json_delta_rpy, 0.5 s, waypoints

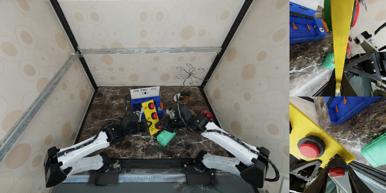R 182 -51 228, 20 70 -69, -12 -68 -72, 44. L 192 13 243, 47 -73 -50, -31 -67 68, 8. Camera -135 40 883, 65 1 -76, 0 -100 -1

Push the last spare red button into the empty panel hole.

{"right": {"position": {"x": 0.5, "y": 2.1, "z": -1.8}, "rotation": {"roll": 6.4, "pitch": 10.9, "yaw": -9.7}, "grip": 0.33}, "left": {"position": {"x": -0.4, "y": -0.1, "z": -0.1}, "rotation": {"roll": -0.1, "pitch": 0.2, "yaw": -0.3}, "grip": 0.00}}
